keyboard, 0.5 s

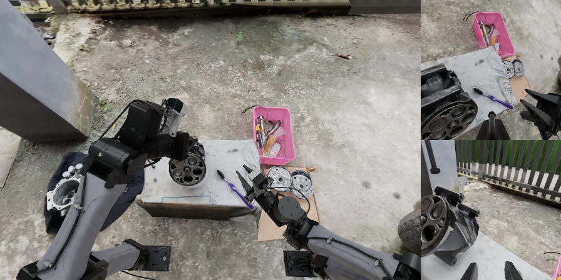R 94 657 215, -59 6 81, 80 -12 59, 28. L -65 525 259, 55 71 44, 83 -40 -38, 7. Camera 1106, -2 89 45, 100 2 0

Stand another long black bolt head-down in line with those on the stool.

R> d86 f94 w28 k14 e15 l2 x1 L> a113 f36 i6 q18 j7 x7
